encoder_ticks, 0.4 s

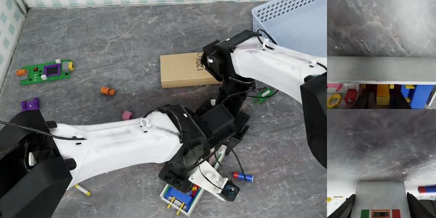R joints 33 133 101 -75 -28 57, 275 -33 32, -47 26 -85, -49 -87 0, 72. L joints -56 110 70 -49 0 66, 194 26 27, 1 -1 -100, -87 49 -1, 35. Camera -1 5 713, 47 11 -88, 6 -99 -9
2425,3558,3198,1196,1727,2701,72,1416,3297,2842,1492,2047,2798,35

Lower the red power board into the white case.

2428,3556,3187,1212,1735,2710,62,1418,3271,2879,1423,2045,2784,35
